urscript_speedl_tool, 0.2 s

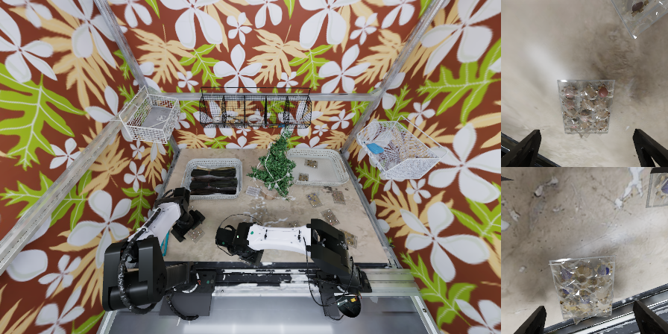R -15 773 145, 3 100 -1, 92 -3 -39, 86. L -266 756 241, 0 100 -2, 65 1 76, 86. Camera 800, 0 78 63, 100 0 0

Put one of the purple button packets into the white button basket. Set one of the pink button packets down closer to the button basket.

speedl(in_tool([0.000, 0.005, 0.038, -0.03, -0.01, -0.01]), a=5) # right
rq_move(14) # right
speedl(in_tool([-0.001, -0.003, 0.061, -0.01, 0.01, 0.00]), a=5) # left
rq_move(15) # left
